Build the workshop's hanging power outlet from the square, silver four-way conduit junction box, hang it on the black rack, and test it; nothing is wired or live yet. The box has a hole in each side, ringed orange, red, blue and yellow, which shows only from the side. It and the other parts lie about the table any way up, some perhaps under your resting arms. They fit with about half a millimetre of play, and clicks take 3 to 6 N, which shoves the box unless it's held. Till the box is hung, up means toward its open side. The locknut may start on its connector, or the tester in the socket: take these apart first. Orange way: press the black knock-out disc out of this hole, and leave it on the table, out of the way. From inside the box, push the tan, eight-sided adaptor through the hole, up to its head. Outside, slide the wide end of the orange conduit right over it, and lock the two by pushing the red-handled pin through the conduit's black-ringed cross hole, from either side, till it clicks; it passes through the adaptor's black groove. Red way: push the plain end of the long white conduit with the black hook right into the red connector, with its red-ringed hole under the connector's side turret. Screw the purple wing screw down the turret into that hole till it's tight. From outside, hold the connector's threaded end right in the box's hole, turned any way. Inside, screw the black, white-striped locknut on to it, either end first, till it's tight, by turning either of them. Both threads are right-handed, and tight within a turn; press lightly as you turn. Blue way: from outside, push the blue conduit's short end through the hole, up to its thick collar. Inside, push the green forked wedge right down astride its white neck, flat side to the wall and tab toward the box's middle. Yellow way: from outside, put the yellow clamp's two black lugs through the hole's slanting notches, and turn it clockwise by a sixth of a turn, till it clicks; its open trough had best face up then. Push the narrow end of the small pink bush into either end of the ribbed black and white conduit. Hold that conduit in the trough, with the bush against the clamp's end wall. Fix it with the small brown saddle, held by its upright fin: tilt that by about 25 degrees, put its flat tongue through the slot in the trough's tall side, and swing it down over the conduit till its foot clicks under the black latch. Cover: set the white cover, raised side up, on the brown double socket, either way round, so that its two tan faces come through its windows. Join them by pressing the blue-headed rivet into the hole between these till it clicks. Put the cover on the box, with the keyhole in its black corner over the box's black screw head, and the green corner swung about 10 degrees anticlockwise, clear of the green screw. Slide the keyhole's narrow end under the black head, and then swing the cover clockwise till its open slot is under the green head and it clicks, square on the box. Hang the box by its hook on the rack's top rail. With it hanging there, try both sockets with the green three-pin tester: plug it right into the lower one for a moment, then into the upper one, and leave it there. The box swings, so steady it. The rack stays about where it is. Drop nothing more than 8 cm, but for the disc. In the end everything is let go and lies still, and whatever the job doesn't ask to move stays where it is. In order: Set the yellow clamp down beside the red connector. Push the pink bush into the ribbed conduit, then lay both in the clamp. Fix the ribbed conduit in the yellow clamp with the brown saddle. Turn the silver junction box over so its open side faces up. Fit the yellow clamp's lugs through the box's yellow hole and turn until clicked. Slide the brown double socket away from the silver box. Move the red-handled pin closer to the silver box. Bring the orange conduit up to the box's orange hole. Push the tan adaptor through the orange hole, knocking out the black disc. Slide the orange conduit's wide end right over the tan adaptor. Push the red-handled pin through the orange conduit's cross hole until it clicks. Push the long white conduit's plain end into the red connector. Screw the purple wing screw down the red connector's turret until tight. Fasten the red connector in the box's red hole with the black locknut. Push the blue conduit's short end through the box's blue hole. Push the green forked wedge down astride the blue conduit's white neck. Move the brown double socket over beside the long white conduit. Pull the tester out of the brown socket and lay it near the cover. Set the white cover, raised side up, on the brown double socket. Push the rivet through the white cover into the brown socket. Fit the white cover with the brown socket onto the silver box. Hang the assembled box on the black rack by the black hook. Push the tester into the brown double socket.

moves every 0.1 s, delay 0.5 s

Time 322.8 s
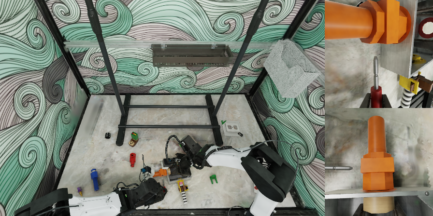C551 R514708313439578488483501599029 L507707292562572531572432515011

L502495504
L502496503
L502497502
L502498502
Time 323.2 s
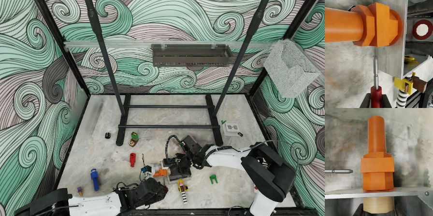C551 R514708313439578488483501599029 L508705293563570534570430514011

L502498501
L501498501
hold
hold
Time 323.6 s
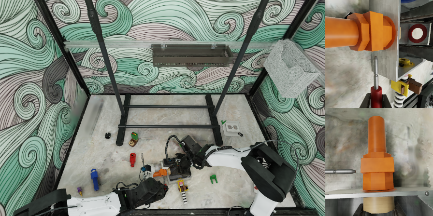C551 R514708313439578488483501599029 L508704294563569536569429514011

hold
hold
L498501501
L496501502500500500490
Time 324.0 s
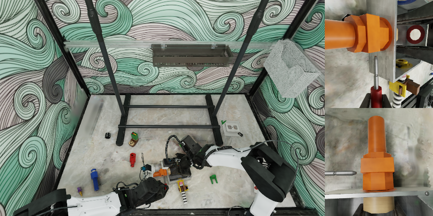C551 R514708313439578488483501599029 L509703295564568536569428514011

L495502502
L494503500
L494504498
L494505498
L494507498
L493508498500500503490
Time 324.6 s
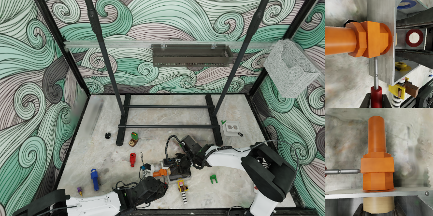C551 R514708313439578488483501599029 L508703296564567537568428514011

L493508498500500503490
L493508498500500503490
L493508498500500503490
L494507498
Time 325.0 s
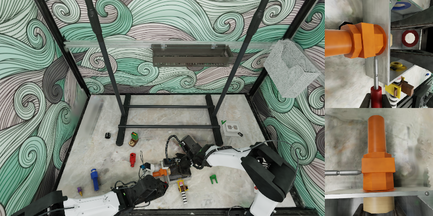C551 R514708313439578488483501599029 L509702296565566537567427514011

L497504499
L499502500
hold
hold
L500501499
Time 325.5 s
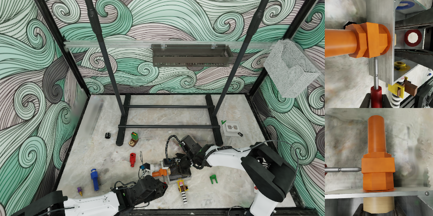C551 R514708313439578488483501599029 L508703296564567537568428513011

L501502498
L501502498
L501502499499499500490
R501500498499499499490 L500500502500498500490
R501501496 L500498505501497499490
R501501494 L499498506501496499490
R502502493498498499490 L500497507502496499490
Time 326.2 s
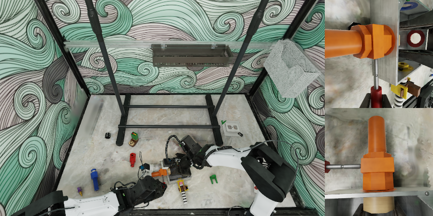C551 R514708313439578488483501599029 L507704296563568537569428514011

R502502493497498499490 L502494507502497498490
R502502493497498499490 L505491508503497496490
R501501493498498499490 L507491505502499495490
R500501493 L509490504502500495490
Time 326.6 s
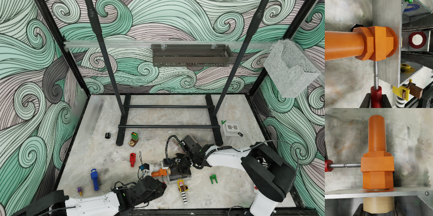C551 R514708313439578488483502599029 L507704297562568538569429514011

R500500493498498500490 L507493502501500496490
R499500493 L505496500500500497490
R501501494 L501500500499499499490
R502502495498499499490 L497504499498499501490
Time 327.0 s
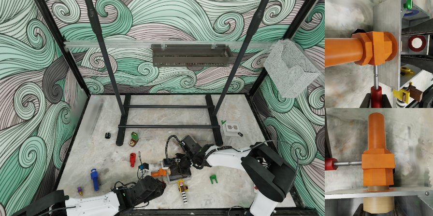C551 R514708313439579488483502598029 L506704298561568540569429514011

R503503495 L496504500498498501490
R505503496497500498490 L495505500498497502490
R505504496497500498490 L497502501499498501490
R505504496497500498490 L500499503500498499490
R505504495497500498490 L500499503
R504503496498500499490 L500499503
R503502497 L501498503
R502501499499500499490 L502498504499499498490
R501501499 L502498504499500498490
R501500500500501500490 L503499500498501498490
R500500501 L503500496498502499490
R500500502 L503500494498503500490
L503500495498503500490
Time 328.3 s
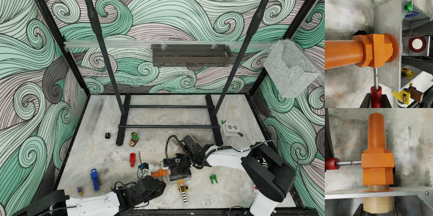C551 R514708313439579488483502598029 L506704298561568540569429514011

L503500495498503500490
L503500495498503500490
L503500495
L503500495
